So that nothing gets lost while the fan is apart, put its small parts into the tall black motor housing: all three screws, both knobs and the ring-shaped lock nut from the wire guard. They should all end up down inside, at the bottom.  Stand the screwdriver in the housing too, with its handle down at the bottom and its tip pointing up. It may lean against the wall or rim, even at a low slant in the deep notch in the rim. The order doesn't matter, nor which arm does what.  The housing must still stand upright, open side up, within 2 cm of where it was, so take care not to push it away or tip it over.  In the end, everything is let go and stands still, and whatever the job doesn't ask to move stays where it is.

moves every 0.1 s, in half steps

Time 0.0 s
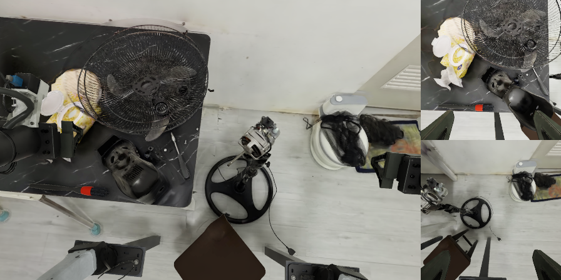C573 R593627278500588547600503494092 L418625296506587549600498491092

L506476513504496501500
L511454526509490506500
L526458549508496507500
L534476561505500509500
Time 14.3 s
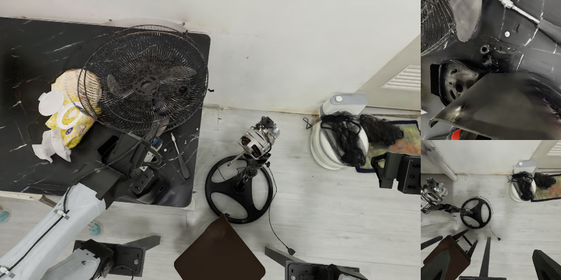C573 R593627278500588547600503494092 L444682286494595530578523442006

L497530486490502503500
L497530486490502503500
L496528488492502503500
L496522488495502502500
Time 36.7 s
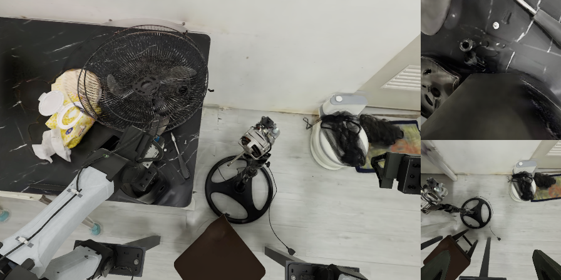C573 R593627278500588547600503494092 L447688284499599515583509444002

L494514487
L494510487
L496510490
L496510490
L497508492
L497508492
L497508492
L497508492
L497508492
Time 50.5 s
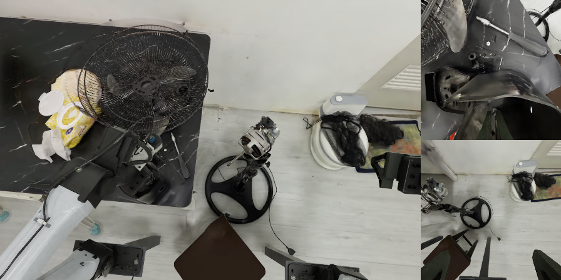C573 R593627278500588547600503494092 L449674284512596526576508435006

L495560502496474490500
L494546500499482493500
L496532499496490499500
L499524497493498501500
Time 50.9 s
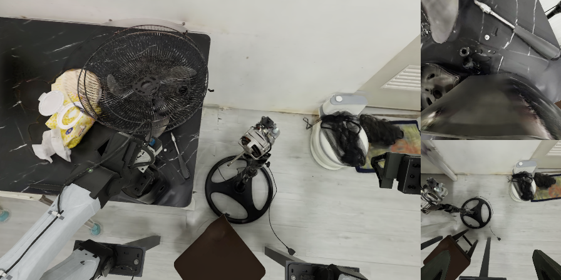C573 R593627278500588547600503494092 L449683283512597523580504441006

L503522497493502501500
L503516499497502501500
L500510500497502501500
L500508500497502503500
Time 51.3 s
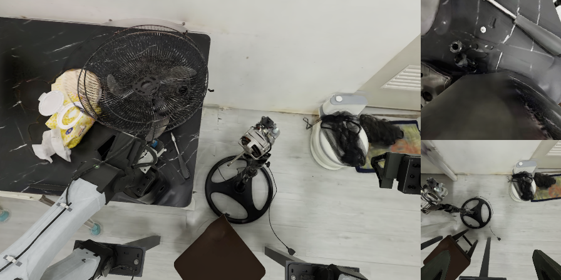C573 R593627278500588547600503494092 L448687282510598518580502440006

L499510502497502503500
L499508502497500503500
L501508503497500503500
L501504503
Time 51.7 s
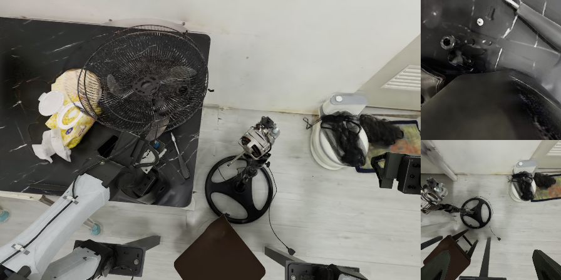C573 R593627278500588547600503494092 L448690281508599513580501440006

L500500504
L501494507
L502494505
L502494505
L501494507
L500494506
L500494506
L500492506
L500492506
L500492506
L500492506
L500492506
L500492506
L500492506
L500492506
L500492506
L500494504
L500492504
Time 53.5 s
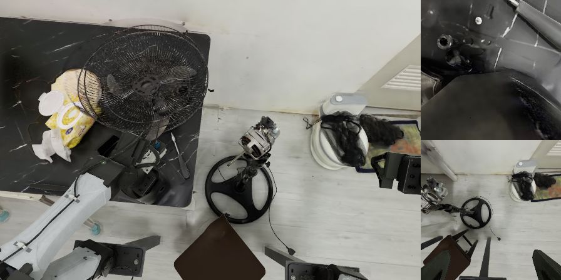C573 R593627278500588547600503494092 L448691281508599513580501440006

L502494505
L502496505
L500496504
L502496505
L500496504
L502496505
L502496505
L503496503
L502496505500500500517
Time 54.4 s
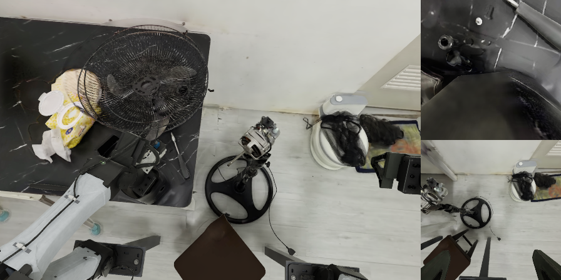C573 R593627278500588547600503494092 L448691281508599513580501440009

L500496504500500500517
L502496505500500500509
L502496505
L502496505
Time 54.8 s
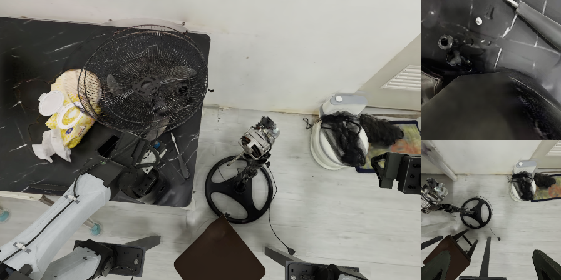C573 R593627278500588547600503494092 L448691281508599513580501440022

L500496504
L504472510510500496500
L507450516521500491500
L511418526529500486500
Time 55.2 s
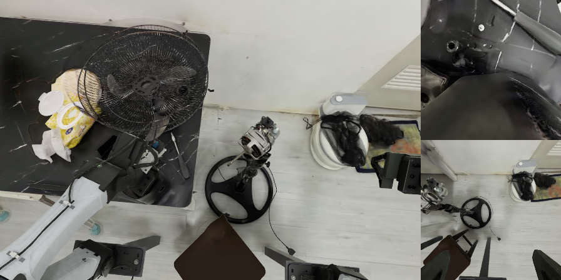C573 R593627278500588547600503494092 L449686282511598519580503440022

L514400534532500485500
L504398527523502496500
L493400519516504509500
L489420511509512516500
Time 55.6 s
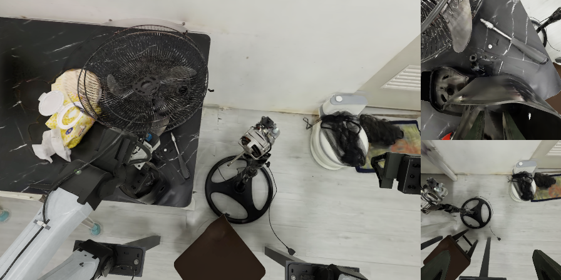C573 R593627278500588547600503494092 L449671285513595528580507440022

L492434510506518522500
L501440513506528528500
L508442523507534531500
L516454536506538533500
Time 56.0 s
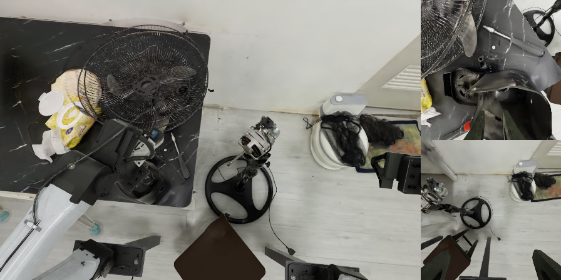C573 R593627278500588547600503494092 L450661286506596529569517430022

L518464542506540535500
L523478544505540536500
L525486545502542538500
L525498545500542537505
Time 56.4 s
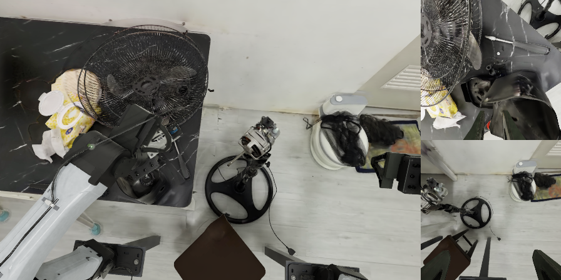C573 R593627278500588547600503494092 L455658293496595530550527418023

L524506542500542539505
L526518538500542537505
L527526539500542537500
L525532534500542537500
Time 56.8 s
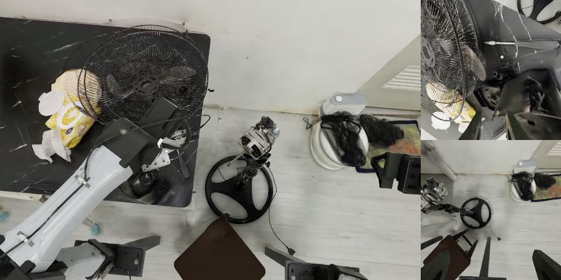C573 R593627278500588547600503494092 L460662298486595529526532409028

L525536534499542536500
L521538528498540538500
L521540528496540537500
L520544525496540537500
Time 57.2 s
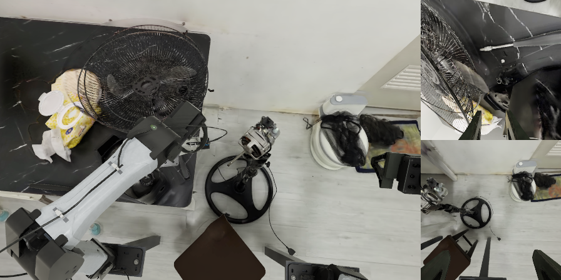C573 R593627278500588547600503494092 L463669300476592530501531405028

L519546527494542536500
L513554522491540538500
L507562520489540539500
L494572510485536537500
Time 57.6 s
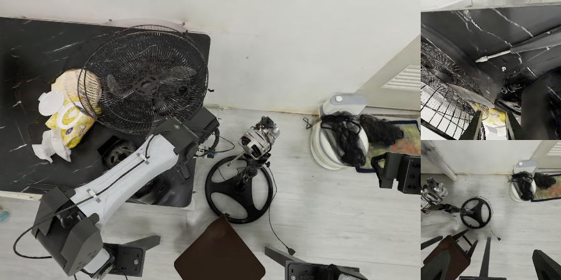C573 R593627278500588547600503494092 L466678303467589531478525406028

L479580498483532538500
L476566490486524531500
L466566499488516525500
L463560511493510519500
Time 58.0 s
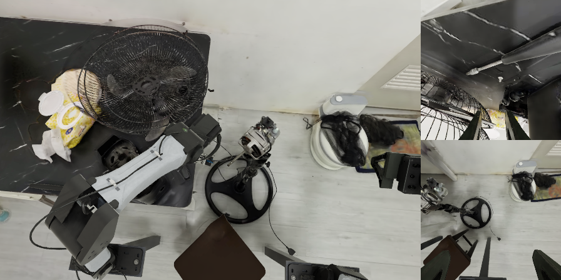C573 R593627278500588547600503494092 L464687304461587531466518408028

L458562513491506516500
L458550507491502516500
L462544502492502514500
L470542501494502510500
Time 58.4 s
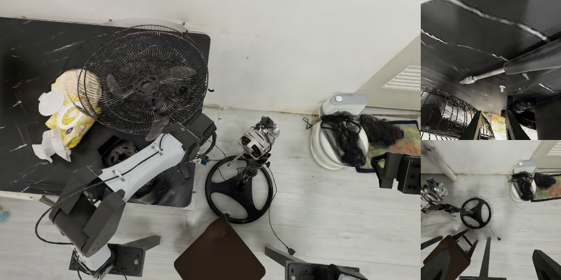C573 R593627278500588547600503494092 L461693307459586530465516408028

L468544500494502510500
L468542498491502512500
L474534496492502510500
L484528491493504508500
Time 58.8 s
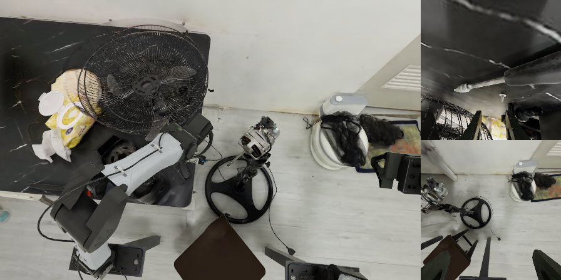C573 R593627278500588547600503494092 L459697307458586530464514408028

L492524488493504506500
L497524486492504503500
L502522484492504503500
L500522483490504503500
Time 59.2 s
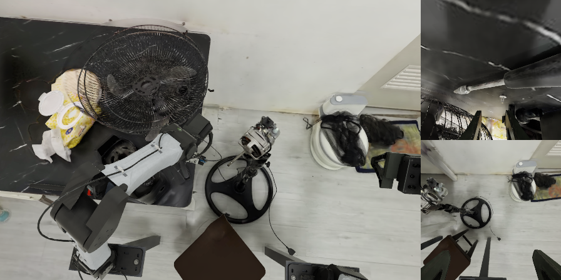C573 R593627278500588547600503494092 L459697307459586530463514408028

L500522483490504503500
L498522484492504503500
L498522484492502503500
L498520484492502503500
L497520486492502503500
L497520486492502503500
L497520486492502503500
L495520485492502503500
L497520486492502503500
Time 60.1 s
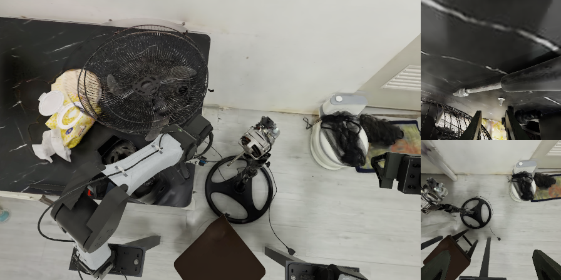C573 R593627278500588547600503494092 L460698307459587529463514408028

L496518488494502504500
L496516488494502504500
L496516490494502504500
L496516490494502504500
L496516490494502504500
L496516490494502504500
L496516490494502504500
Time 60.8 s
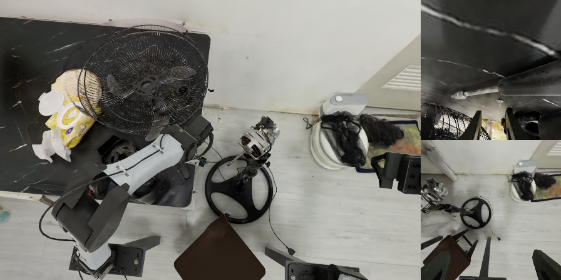C573 R593627278500588547600503494092 L460698306459587529462512408028

L495512491
L498508495
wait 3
L496504500
L491508501
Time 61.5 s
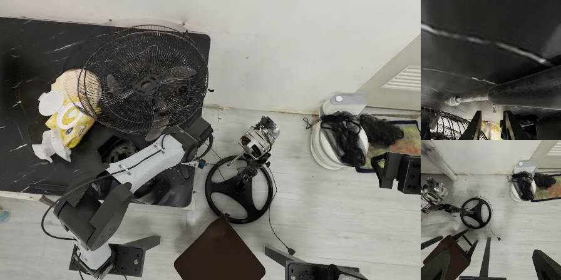C573 R593627278500588547600503494092 L459700305458587527461510408028

L488510504500498500500
L492506503
L499502502
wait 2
L499500504
L499500504
L499500504
L499500504
L498500506
L498500506
L499500504501498498495
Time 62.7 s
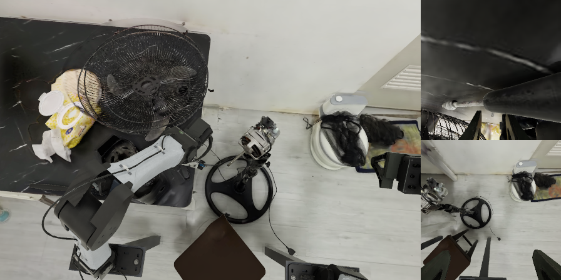C573 R593627278500588547600503494092 L459701305458587527461510408028

L499500504501500498495
L499500504500498500495
L497500503501498498495
L499500504501498498495
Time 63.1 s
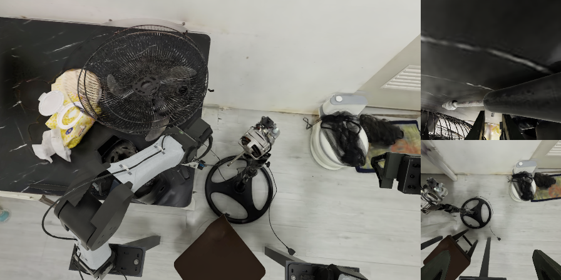C573 R593627278500588547600503494092 L459701305458587527461510409020

L499500504501498498495
L499500504501498498495
L499500504501498498495
L499500504501498498495
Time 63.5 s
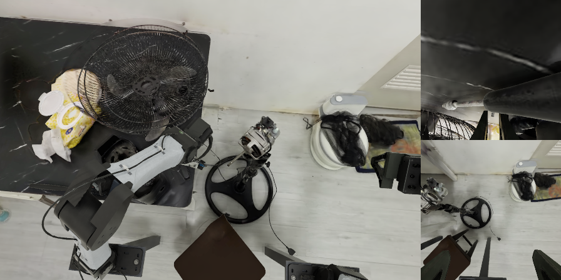C573 R593627278500588547600503494092 L459701305458587527461510409013

L499500502501498498495
L499500502500500500495
L499500502502500501495
L499500502502500501495
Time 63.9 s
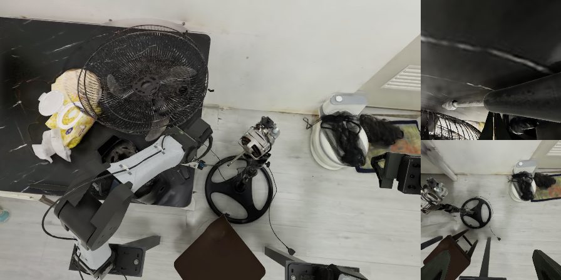C573 R593627278500588547600503494092 L459701305458587527461510409002

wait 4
L499500502500498500508
hold
hold
hold
L518456509509496493500
L536412517516494487500
